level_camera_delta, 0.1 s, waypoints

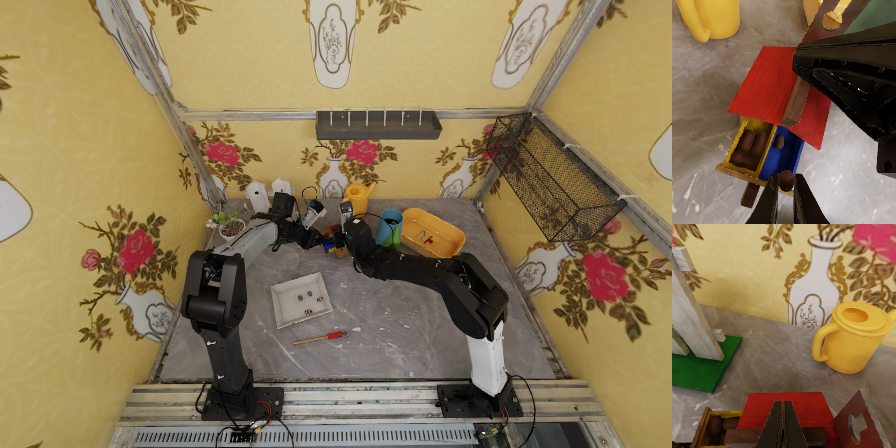R 13 648 547, -32 32 89, 94 0 33, 0. L -56 677 502, 67 69 28, 61 -30 -74, 10. Camera 802, -1 77 64, 100 1 0

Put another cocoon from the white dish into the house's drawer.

R504528492491499492500 L505488508507505495498
